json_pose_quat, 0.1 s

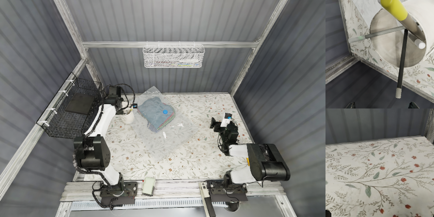R 377 -337 129, 96 -13 -24, -14 -99 -3, 95. L 443 339 208, 58 21 -79, -80 0 -59, 50. Camera -120 62 885, 63 -1 -78, -2 -100 0
{"right": {"position": [0.377, -0.337, 0.129], "rotation": [0.031, 0.785, -0.067, 0.615], "gripper": 0.095}, "left": {"position": [0.443, 0.339, 0.208], "rotation": [0.289, -0.693, 0.644, -0.151], "gripper": 0.050}}

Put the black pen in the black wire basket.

{"left": {"position": [0.441, 0.348, 0.178], "rotation": [0.338, -0.583, 0.732, -0.099], "gripper": 0.049}}
